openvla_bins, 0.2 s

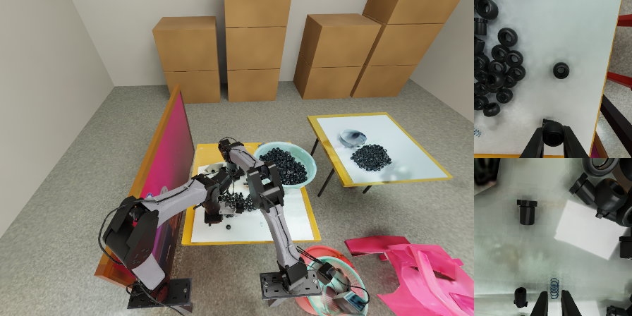R -23 114 987, -2 59 81, 97 -17 15, 14. L -81 250 800, 10 67 74, 6 73 -68, 19. Camera 831, 0 -68 -74

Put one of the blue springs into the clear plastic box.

128 127 127 128 128 128 79 128 128 128 128 128 128 42
